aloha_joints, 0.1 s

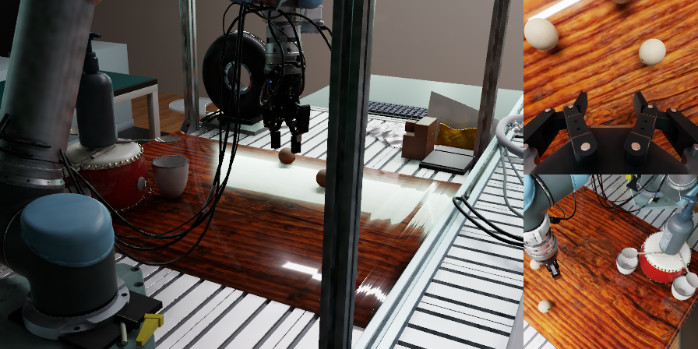R joints -9 -70 81 -98 -96 16, 604 -22 79, -10 -9 -99, -40 -91 12, 65. Camera -516 -587 507, 81 45 -37, 49 -87 0
[-0.161, -1.220, 1.422, -1.705, -1.673, 0.285, 0.73]

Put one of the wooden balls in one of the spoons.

[-0.345, -1.226, 1.483, -1.838, -1.577, 0.443, 0.72]
